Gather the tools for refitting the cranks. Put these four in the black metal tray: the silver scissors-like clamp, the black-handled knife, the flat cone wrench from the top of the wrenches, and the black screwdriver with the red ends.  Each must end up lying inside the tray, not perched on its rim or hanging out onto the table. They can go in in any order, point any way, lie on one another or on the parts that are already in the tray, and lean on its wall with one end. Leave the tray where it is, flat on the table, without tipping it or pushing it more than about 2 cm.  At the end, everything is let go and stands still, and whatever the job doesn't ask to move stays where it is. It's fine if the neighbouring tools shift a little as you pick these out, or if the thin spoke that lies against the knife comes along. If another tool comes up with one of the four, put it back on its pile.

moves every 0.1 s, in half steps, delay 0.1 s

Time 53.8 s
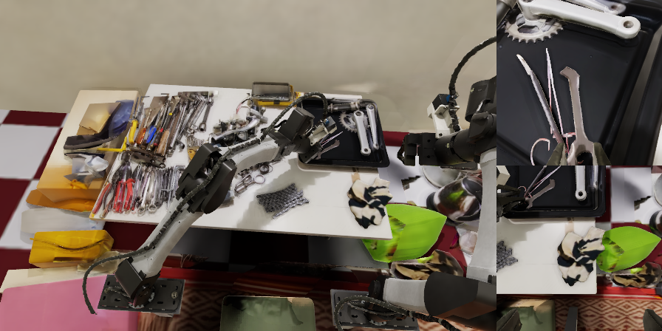C557 R595634344503589545600500492093 L558691397570562536542506410022

L334386535500458498500
L328414535496454502500
L326434531494454504500
L324440525492452504500
L323444521490452503500
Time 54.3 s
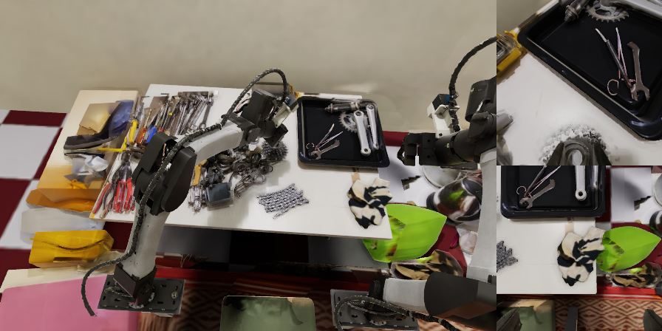C557 R595634344503589545600500492093 L525678404556565551564506423022

L321446519490452503500
L319450517488454503500
L317458513486454503500
L317466511484454503500
L320474505484454503500
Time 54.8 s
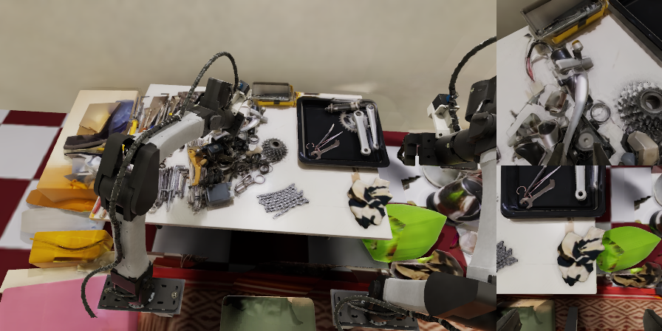C557 R595634344503589545600500492093 L490674410537571561583504445022

L322478503484454501500
L324482499482456501500
L326486499482456501500
L328490499484458499500
L346504500486464499500
